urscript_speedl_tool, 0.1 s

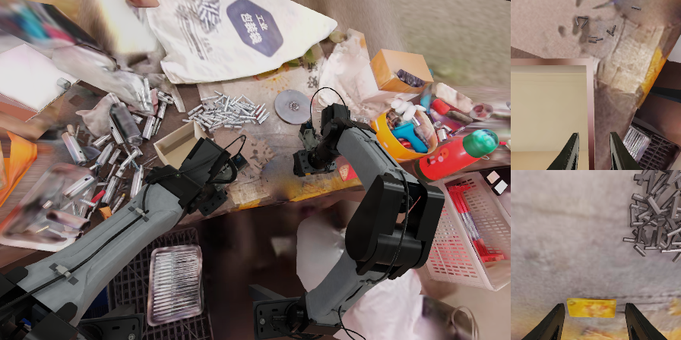R 291 687 250, 0 100 0, 98 0 20, 59. L 20 636 160, 29 93 23, 64 -1 -77, 31. Camera 700, 19 93 32, 98 -20 0

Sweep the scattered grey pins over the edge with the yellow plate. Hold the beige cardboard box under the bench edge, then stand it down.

speedl(in_tool([0.000, 0.000, 0.000, 0.01, -0.02, 0.00]), a=5) # right
rq_move(130) # right
speedl(in_tool([0.000, 0.000, 0.000, 0.00, 0.00, 0.00]), a=5) # left
rq_move(209) # left
